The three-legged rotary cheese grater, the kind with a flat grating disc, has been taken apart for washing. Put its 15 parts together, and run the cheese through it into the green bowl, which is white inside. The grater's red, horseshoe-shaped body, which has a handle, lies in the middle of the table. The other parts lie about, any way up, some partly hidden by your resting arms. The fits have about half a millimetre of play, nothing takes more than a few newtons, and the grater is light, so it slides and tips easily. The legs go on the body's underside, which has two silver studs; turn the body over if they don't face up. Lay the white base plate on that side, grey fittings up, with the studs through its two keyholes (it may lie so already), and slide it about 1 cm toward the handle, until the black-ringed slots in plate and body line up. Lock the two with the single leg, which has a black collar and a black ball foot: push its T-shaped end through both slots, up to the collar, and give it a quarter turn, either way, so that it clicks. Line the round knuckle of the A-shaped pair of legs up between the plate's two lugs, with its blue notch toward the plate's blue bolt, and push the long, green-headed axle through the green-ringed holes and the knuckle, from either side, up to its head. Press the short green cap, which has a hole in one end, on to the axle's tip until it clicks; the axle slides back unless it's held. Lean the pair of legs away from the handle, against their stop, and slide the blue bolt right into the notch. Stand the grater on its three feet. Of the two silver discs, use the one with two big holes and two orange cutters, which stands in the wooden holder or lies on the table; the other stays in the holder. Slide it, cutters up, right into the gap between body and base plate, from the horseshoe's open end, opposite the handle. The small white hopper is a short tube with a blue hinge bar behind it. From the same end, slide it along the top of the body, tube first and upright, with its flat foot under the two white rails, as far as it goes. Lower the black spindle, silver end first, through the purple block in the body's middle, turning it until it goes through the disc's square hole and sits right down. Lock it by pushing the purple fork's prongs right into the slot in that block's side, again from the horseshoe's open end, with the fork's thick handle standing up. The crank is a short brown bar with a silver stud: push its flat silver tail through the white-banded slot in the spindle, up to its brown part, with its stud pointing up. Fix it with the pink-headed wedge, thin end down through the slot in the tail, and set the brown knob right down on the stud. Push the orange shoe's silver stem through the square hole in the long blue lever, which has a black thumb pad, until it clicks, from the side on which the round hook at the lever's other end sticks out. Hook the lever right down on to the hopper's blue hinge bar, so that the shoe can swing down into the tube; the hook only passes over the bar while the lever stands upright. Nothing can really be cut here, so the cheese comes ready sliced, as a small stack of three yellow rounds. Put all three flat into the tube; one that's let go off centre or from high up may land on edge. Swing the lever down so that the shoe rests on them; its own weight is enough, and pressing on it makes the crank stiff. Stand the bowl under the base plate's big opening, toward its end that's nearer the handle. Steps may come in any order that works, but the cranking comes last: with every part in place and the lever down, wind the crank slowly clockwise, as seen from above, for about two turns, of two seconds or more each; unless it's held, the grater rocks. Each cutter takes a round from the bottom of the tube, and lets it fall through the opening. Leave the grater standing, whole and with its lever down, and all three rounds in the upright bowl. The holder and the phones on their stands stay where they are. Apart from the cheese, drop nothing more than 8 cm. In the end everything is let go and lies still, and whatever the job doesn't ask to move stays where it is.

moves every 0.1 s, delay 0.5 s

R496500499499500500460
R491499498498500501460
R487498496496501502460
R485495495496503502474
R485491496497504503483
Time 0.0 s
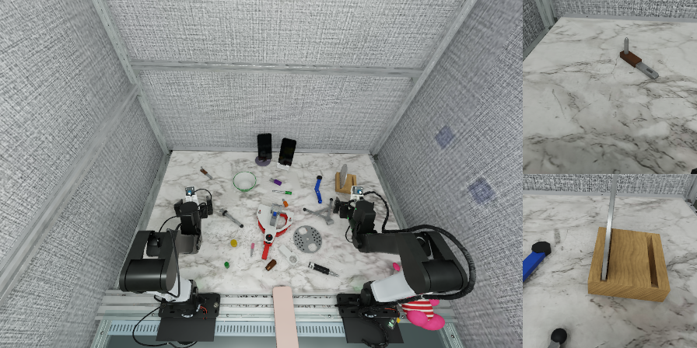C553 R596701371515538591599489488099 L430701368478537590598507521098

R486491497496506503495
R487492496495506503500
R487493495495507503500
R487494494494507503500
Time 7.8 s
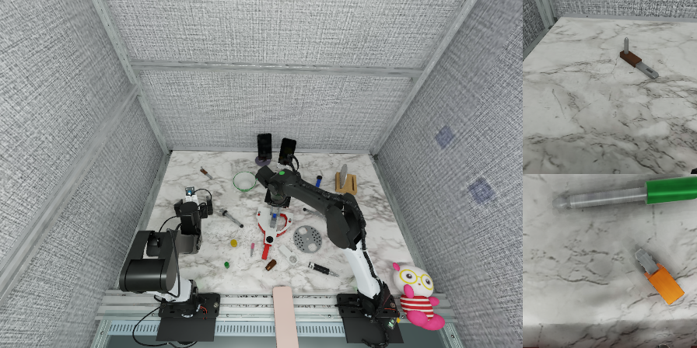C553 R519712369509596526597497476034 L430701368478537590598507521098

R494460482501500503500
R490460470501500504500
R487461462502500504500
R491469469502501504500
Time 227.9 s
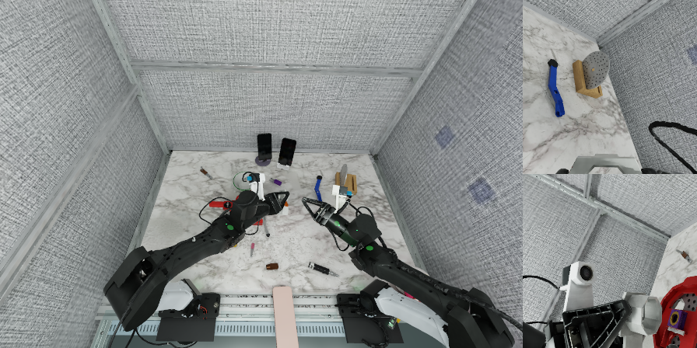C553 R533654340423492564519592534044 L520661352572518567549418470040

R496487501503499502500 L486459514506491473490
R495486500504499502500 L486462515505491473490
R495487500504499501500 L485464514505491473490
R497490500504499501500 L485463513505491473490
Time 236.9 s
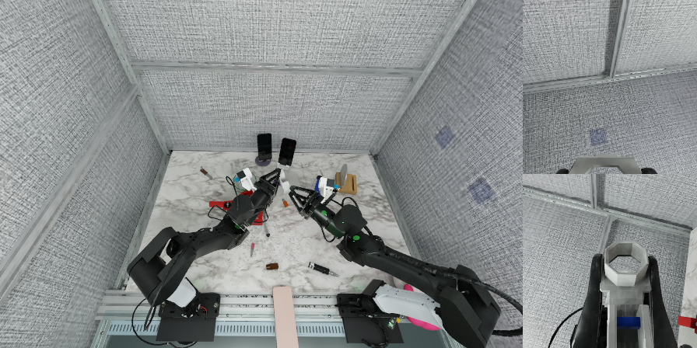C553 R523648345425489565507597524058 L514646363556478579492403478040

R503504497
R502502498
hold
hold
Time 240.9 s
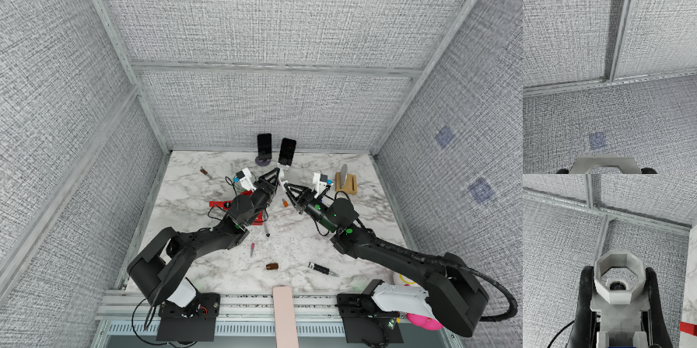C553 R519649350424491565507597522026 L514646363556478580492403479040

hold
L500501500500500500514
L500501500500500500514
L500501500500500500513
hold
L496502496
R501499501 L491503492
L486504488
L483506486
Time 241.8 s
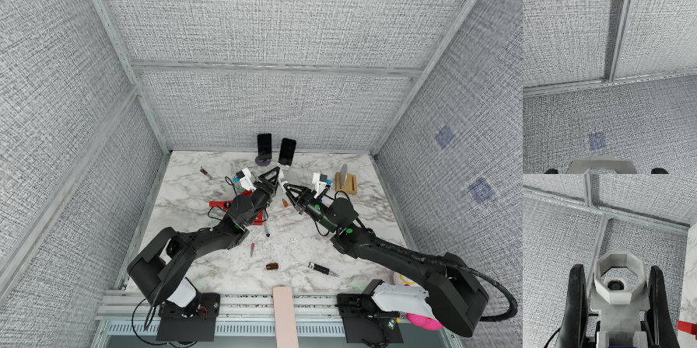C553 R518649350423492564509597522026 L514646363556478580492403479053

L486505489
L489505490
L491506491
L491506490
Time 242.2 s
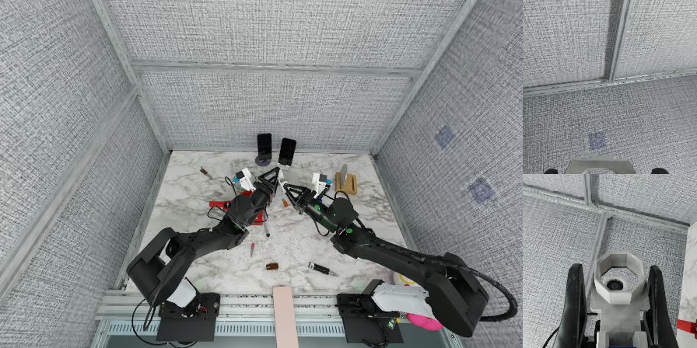C553 R518649350423492564509597522026 L513646362556478580492403479053

L491505490
L491504490
L491504490
L493504492
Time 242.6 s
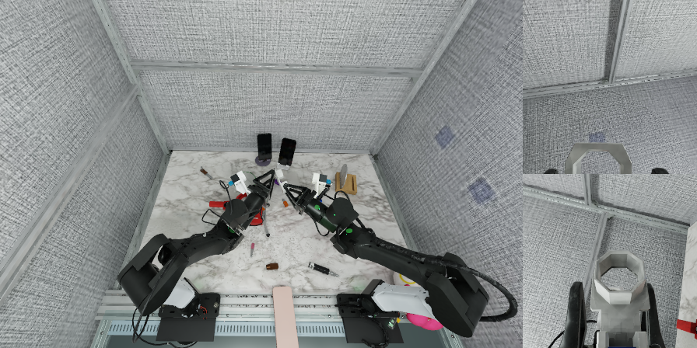C553 R518649350423492564509597522026 L509647359555478581492403479053

L495504494
L497504495
L497504496
L497504495
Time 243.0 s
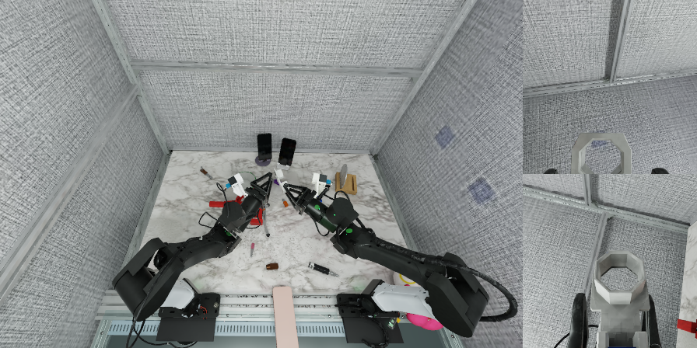C553 R518649350423492564508597522026 L507647357555478581492403479053

L497503496
L498502496
L499499498
hold
hold
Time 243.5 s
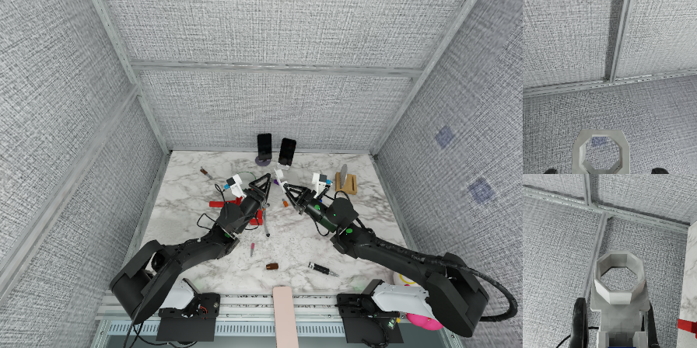C553 R518649350423492564508597522026 L506648357555478580492403479053

hold
hold
hold
R501503500504498497490 L494501500499500501489
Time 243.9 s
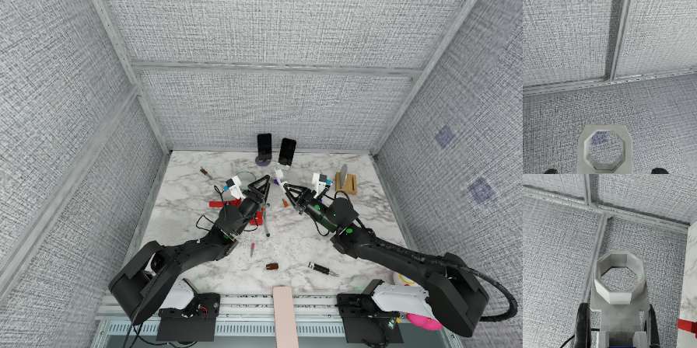C553 R518649350423492564508597522026 L506648356556478580492403478053

R503507500507495493490 L488502501498500501489
R504513500512492489490 L486504501496501501494
R503520499515489485490 L490509501493501502500
R501525496517487482490 L495514501490502503500
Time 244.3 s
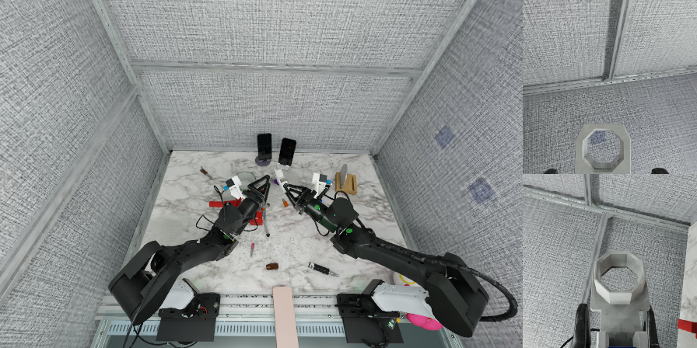C553 R518649350423492564508597522026 L506648356556477580491403479053

R500529493518485480490 L496518502488503503500
R500529491518484480490 L495519503487503503500
R501529491518484480490 L494520503486502503500
R501529491518484480490 L494521502484503503500
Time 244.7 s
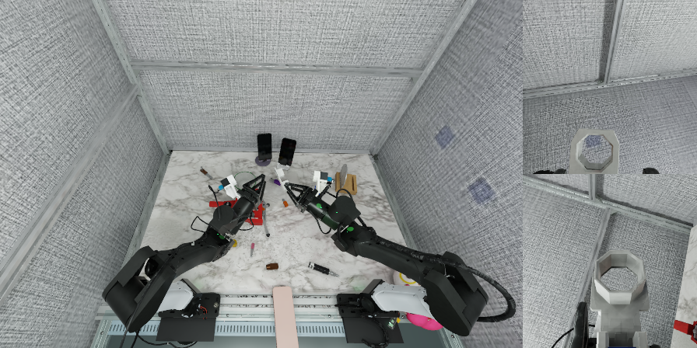C553 R520649351420490559512594531026 L501646355555476580490403478043

R500528491518484480490 L494521502484503503500
R500528492518484480490 L492521503483503503500
R500528493517484480490 L492521503482503503500
R501529494517484480490 L491520503480503503500
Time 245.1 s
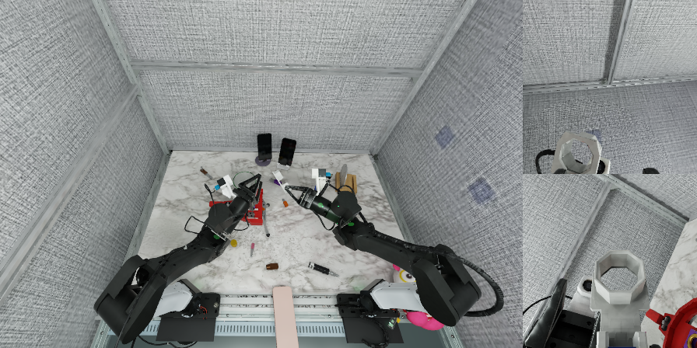C553 R520655351412495546521584549026 L498647355556482581489402485043

R502531493516484480490 L491516502480504503500
R503534493515484480490 L491513502480504502500
R504535492514484480490 L490514501480505502500
R504536492513485480490 L490516501479505502500
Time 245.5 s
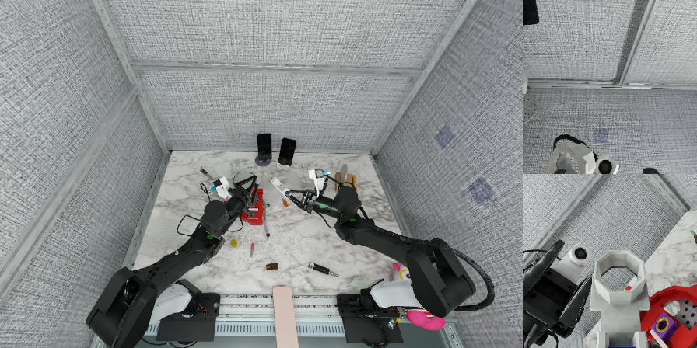C553 R521660350406501533525568569026 L494651356557492582489401498043

R505536491512485480490 L490517500479505502500
R505536490510486482490 L491515499479505501500
R506536490508487483490 L491514498479505501500
R506535488505488484490 L491513497480505501500
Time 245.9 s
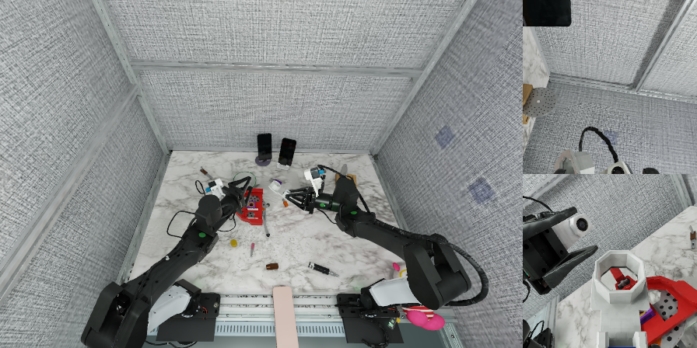C553 R522665351403511522525547585026 L489654356559506581489402515043

R506532488504489485490 L491513496480505501500
R506529488503490487490 L491515496480505501500
R507527488502491488490 L492516496480505501500
R507527488501492489490 L493517497481505501500
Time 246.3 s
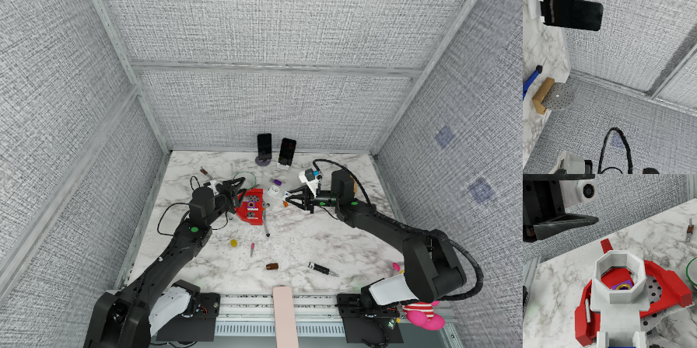C553 R522670351404523514520526594026 L484657357561520577490406532043

R506525489500493489490 L493517496481505501500
R506524489499494489490 L493515496482505501500
R506523490499494490490 L494513496484505501500
R506523489498495490490 L494512496485505501500
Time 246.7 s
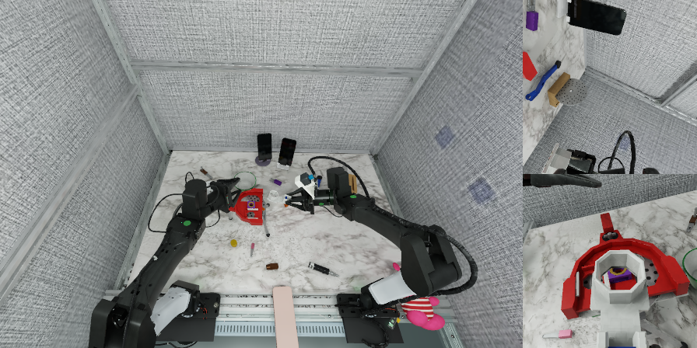C553 R522674351406532509513512598026 L480659357562530572490411545043

R505523489497495491490 L494513495485505502500
R504523488497495491490 L494512495485504502500
R503524487497495491490 L495512495485505501500
R501523485496496492490 L495512495485505501500
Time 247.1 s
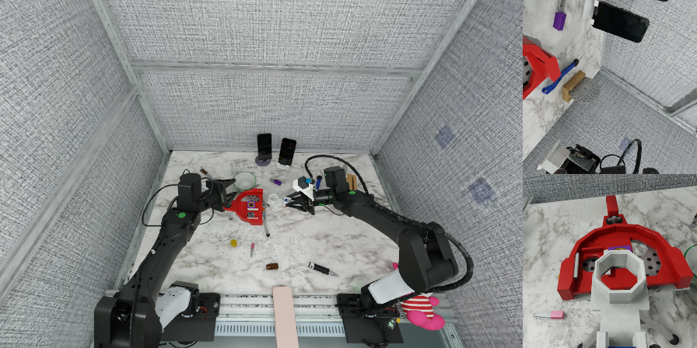C553 R523676351408538506508503600026 L476661357564539566490419558043

R500522484495497493490 L494513494485504501500
R498521483494497494490 L494512493485504501500
R498521482492498495490 L494512493486505501500
R500521483491499496490 L494512494485505500500
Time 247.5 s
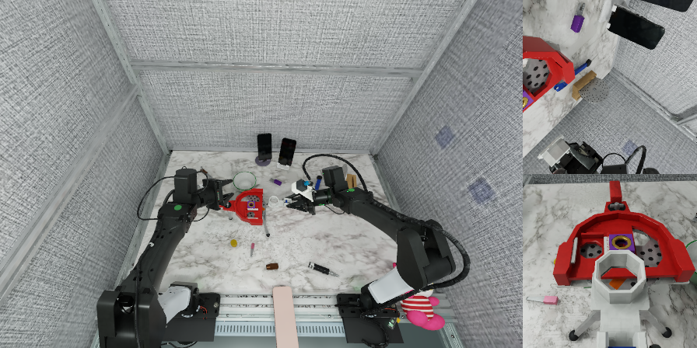C553 R524679351410543505504496600026 L473663357565546561491425566043

R500522483491500496490 L494512493485505500500
R500522483491500496490 L495512492485505500500
R499520483491500497490 L495511491485505500500
R499519483491500497490 L495511491484505500500
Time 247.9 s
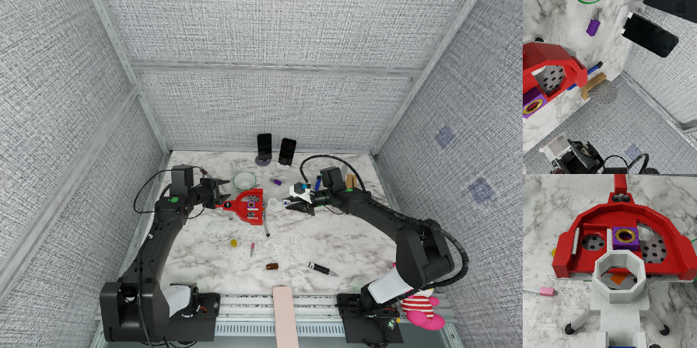C553 R523681350411545505501492600026 L470665357566551555492432573043

R500518483491500497490 L494511490483504499500
R501517484491500497490 L493512489482504499500
R502515485491500497490 L493513488481505499500
R503514486491500497490 L493513488481505499500
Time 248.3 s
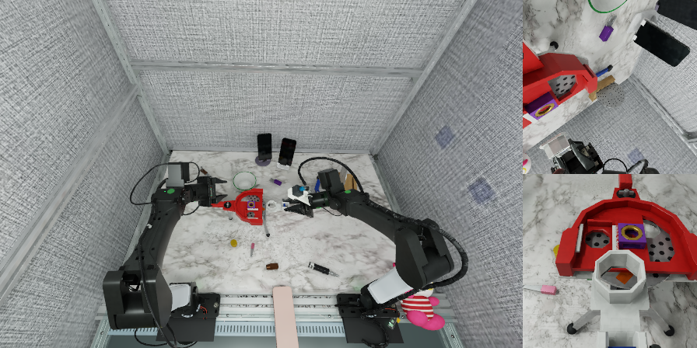C553 R522682349411546504501492600026 L467667358566556549493439579043

R503515486491500497490 L494513488480505498500
R503515486491500497490 L494512486480505498500
R503514486491500497490 L493511485480505497500
R503513487491500498490 L493511484479504497500
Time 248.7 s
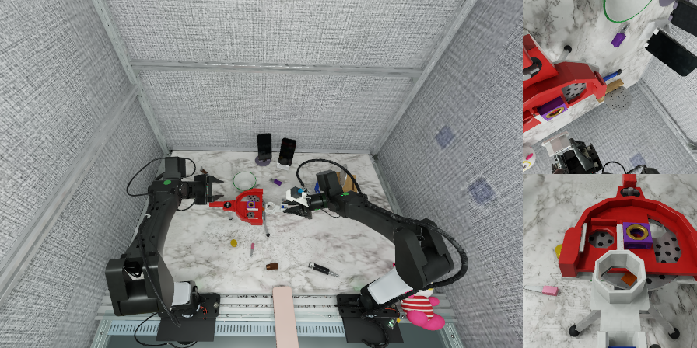C553 R521683348412546504501492600026 L464668358566561543494447585043

R503509490493500498490 L494511484479504497500
R502505494495500499490 L495511483478504497500
R501501496 L495510483478504497500
L494510482478504497500
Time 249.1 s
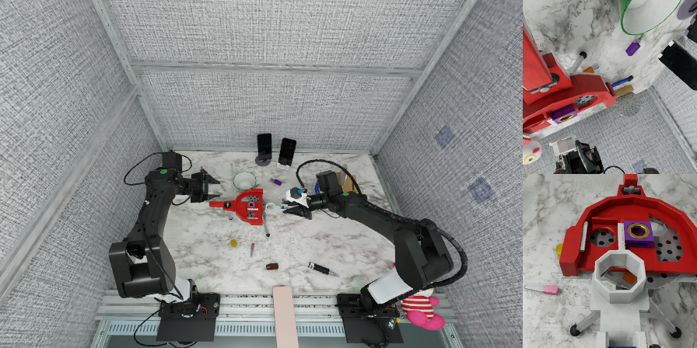C553 R521685347412547503501494600026 L460671359567566534496457590043

L493509482478504497500
L494509481478504498500
L494509481478503498500
L495509480479503498500
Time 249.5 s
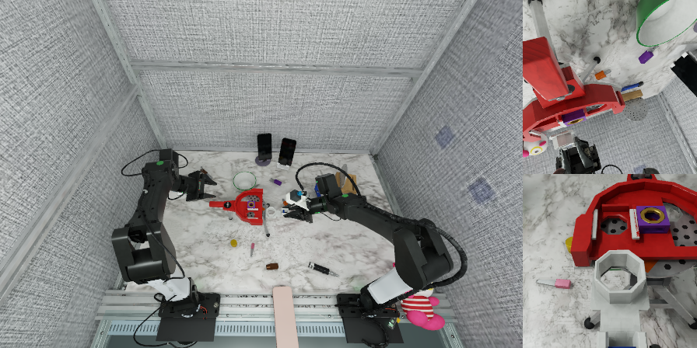C553 R522687345413549501501500600026 L456673359568569525497468595043

L495508480479503498500
L497509481480503498500
L498510481481503498500
L499511481482502498500
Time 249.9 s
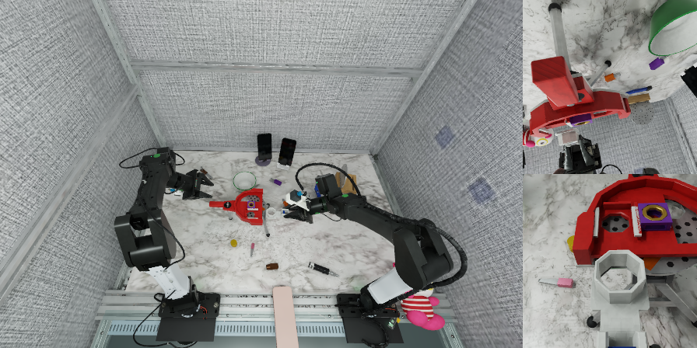C553 R522687344413549501501501600026 L453674360569570517499477597043

L499509481483502498500
L500506483485502498500
L502503483486502498500
L502502483487501498500
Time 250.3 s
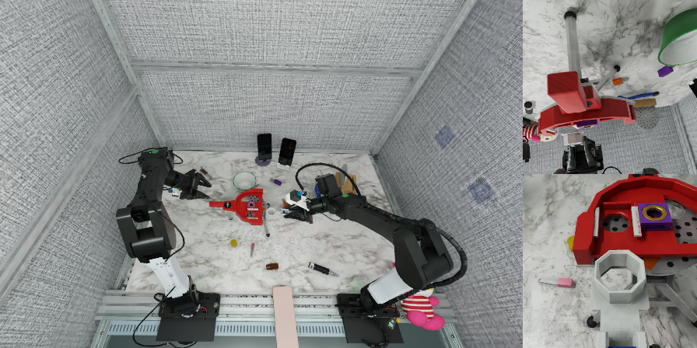C553 R522687344413549501501501600026 L451677359569571510500485599043

L503502483487501498500
L503502483487501498500
L503502484488501498500
L503501486490501498500
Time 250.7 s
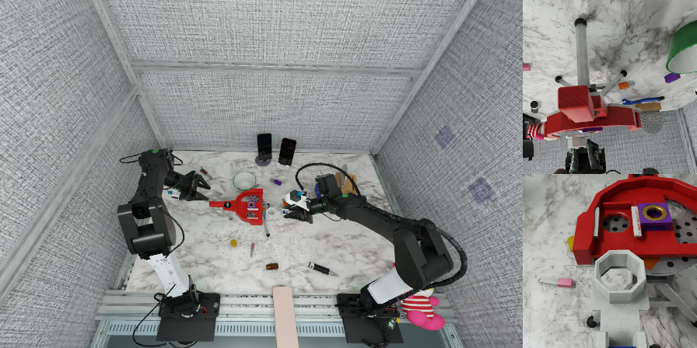C553 R522687344413549501501501600026 L450678359569572508501488599043

L503499487492500498500
L502497490494500499500
L502498493496500499500
L501498496
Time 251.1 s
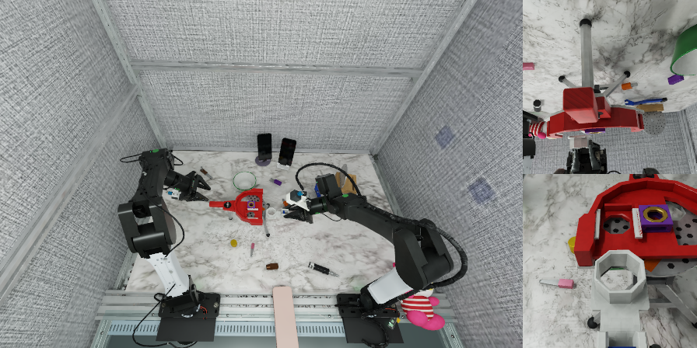C553 R522687344413549500501501600026 L450679358570572504502492600043

L501499498
hold
hold
hold
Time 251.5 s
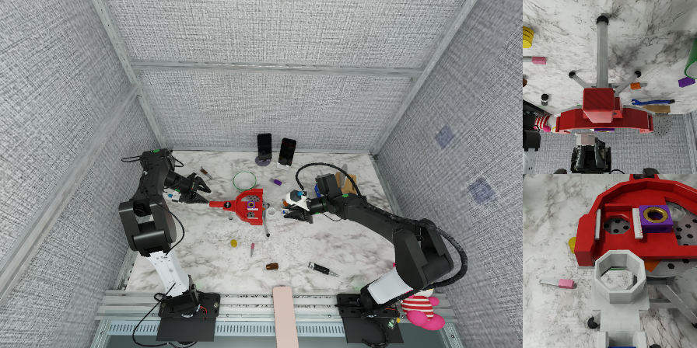C553 R522687344413549500501501600026 L451679355571571500502498600043

L500503501
L500506501
L500509501
L500510501
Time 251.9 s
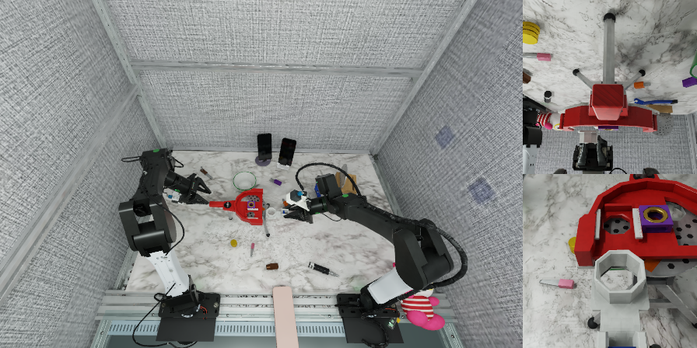C553 R522687344413549500501500600026 L451679355571571499502500600043

L500509501
L500507501
L500506501
L500506500
L500506500
L500505500
L500503501
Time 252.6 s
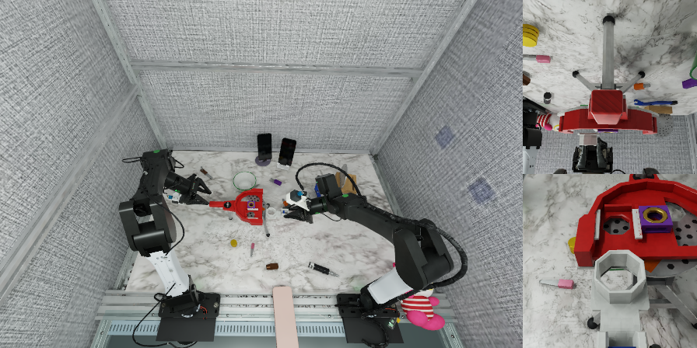C553 R522687344413549500501500600026 L451680355571571499502499600043

hold
hold
hold
hold
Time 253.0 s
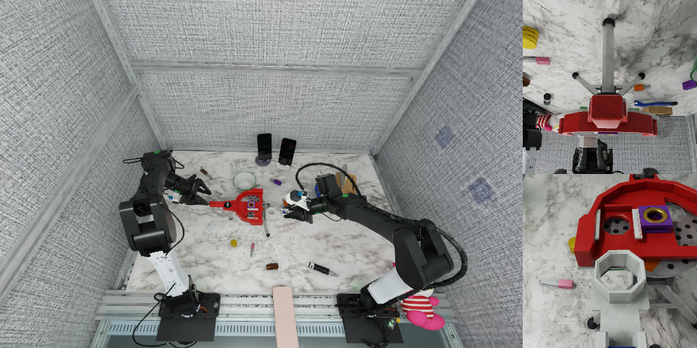C553 R522687344413549500501500600026 L451681355571571499502499600043

hold
hold
hold
R497501501 L508507499
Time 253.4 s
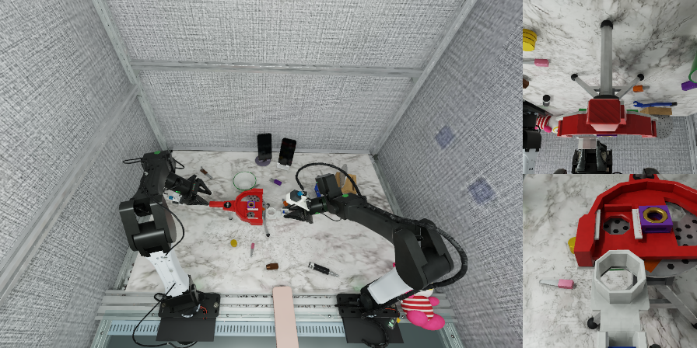C553 R522687344413549500501500600026 L451681355571571499502499600043

R494501500 L514513499
R493502500 L517515499
R494502500 L515507503
R495504502 L513503505504499501500
R496506502 L511500505504498501500
R496507503 L511499503503498500500
R497507503 L509495503504498500500
R499508503499502498490 L508493504504498500500
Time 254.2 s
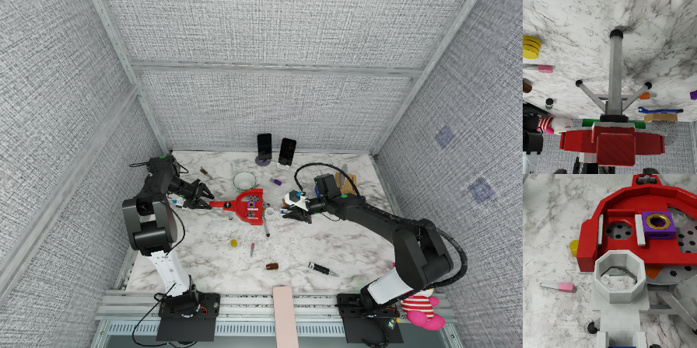C553 R520686344412548500499499600026 L454688353571570496503503600043

R499508503498502498490 L508493503504498500500
R500508503498502498490 L510493502504499499500
R500508503498502498490 L510494502504499499500
R500508503498502498490 L509492502504499499500
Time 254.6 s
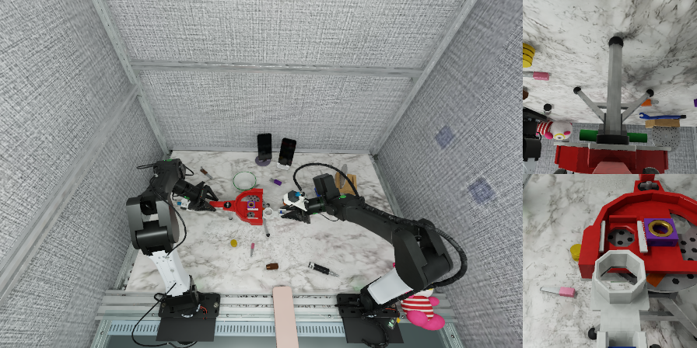C553 R519686344412547500499498600026 L457692354570571496503503600043

R500507503 L507490503504499499500
R500505502 L505488503504498499500
R500502501 L504487502504498499500
L504487502504499499500
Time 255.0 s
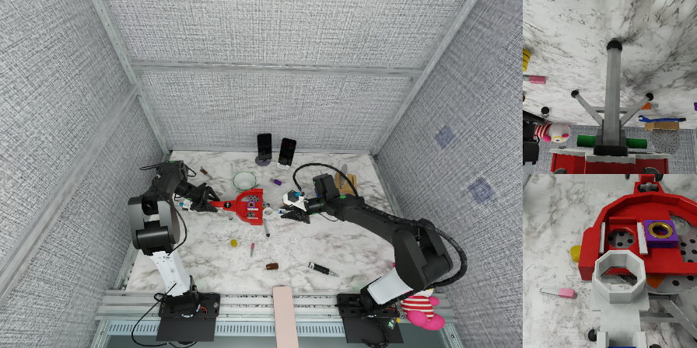C553 R519686344412547500499499600026 L458693354570571496503503600043

L504487501503499499500
L504488501503499499500
L503492501
L502496501
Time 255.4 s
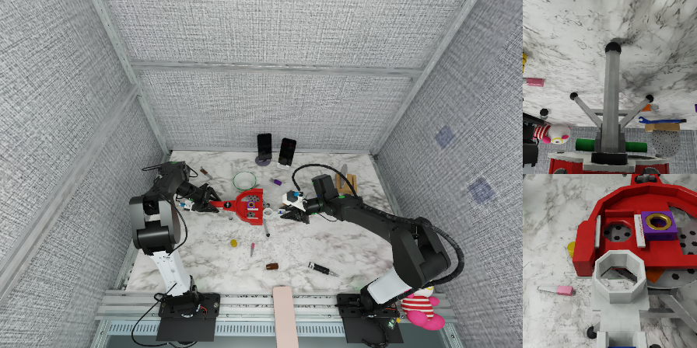C553 R519688344413549500501500600026 L459694354570571496503502600043

hold
hold
hold
hold
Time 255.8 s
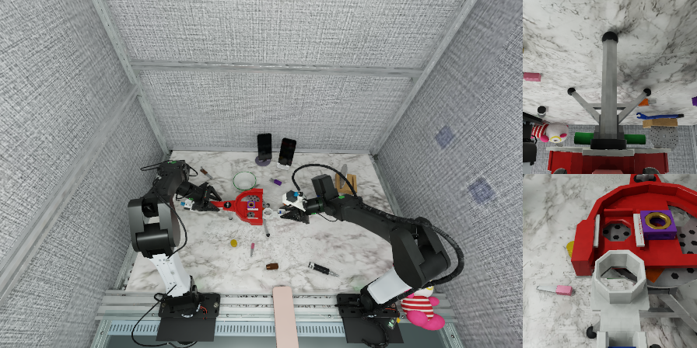C553 R519688344413549501501500600026 L460691354570571499502499600043

R499500500
hold
R498501500
R497502501
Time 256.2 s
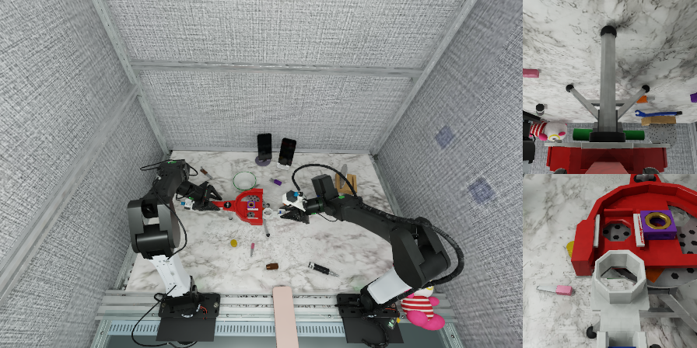C553 R518688344413549500501500600026 L460691355571571500501499600043

R496503501
R496503501
R495504501
R495504502
R493505502
R493505502
R495503502
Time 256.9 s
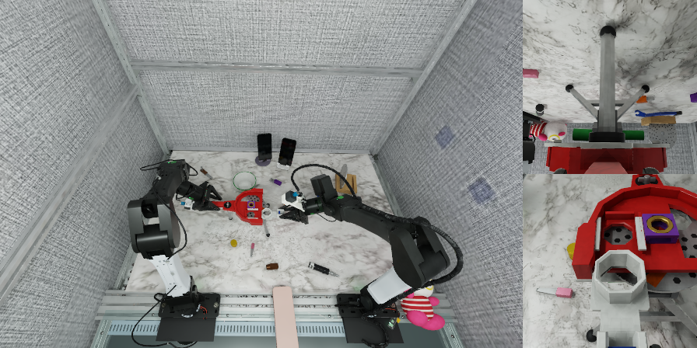C553 R517688344412548500500500600026 L460691355571571500501499600043

R498502502
R499502502
R500502502
R500502502
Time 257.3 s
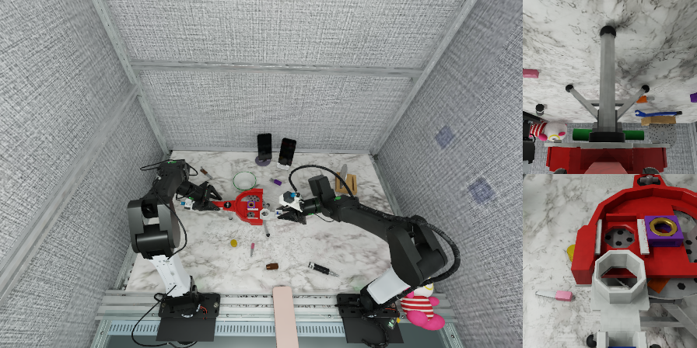C553 R515689344412548500500500600026 L460691355571571500501499600043

R500502501
R500502501
hold
hold
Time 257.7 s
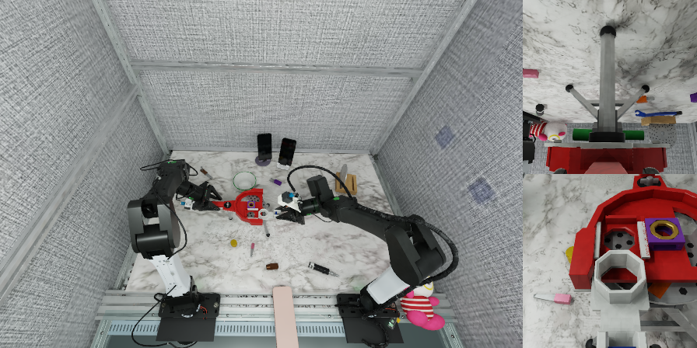C553 R515689344412548500500500600026 L460691355571571500501499600043

hold
hold
R496502500 L499501501500500500460
R493502500 L499501501500500500460
R491502501 L499501501500500500480
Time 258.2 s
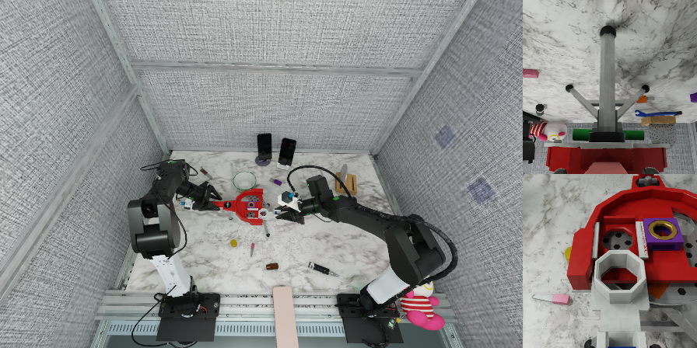C553 R514689344412548500500500600026 L460691355571571500501499600043

R491502501 L500501501500500500481
R491502502 L500501500500500500481
R491502502 L500501500500500500481
R491502502 L500501500
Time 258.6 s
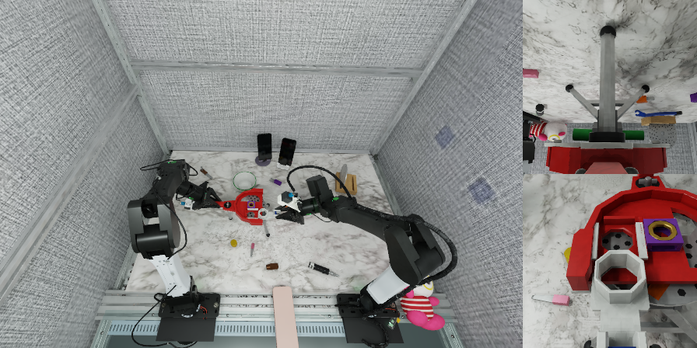C553 R514689344412548500500500600026 L460691355571571500501499600020

R494502501 L500501500
R495502501 L500501500
R497502501 L500501500
R497502501
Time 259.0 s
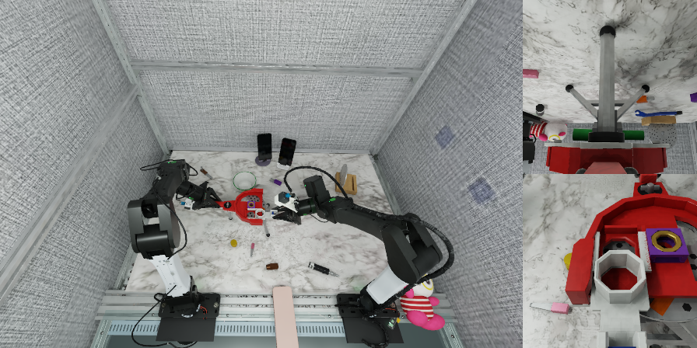C553 R511689344412547500500500600026 L460691355571571500502499600020

R498502501
R498502501 L500501500
R498502501 L500501500
R499502500
